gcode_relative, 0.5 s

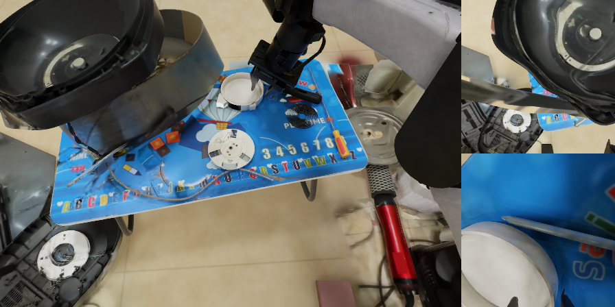R 489 -46 34, 11 27 -96, -35 -89 -29, 27. L 279 353 313, 46 0 -89, 0 -100 1, 92. Camera 105 2 453, 46 3 -89, 3 -100 -2

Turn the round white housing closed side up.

T1 G91 G1 X0.0 Y-0.6 Z-3.4 A-0.5 B0.0 C-0.1 S26.4
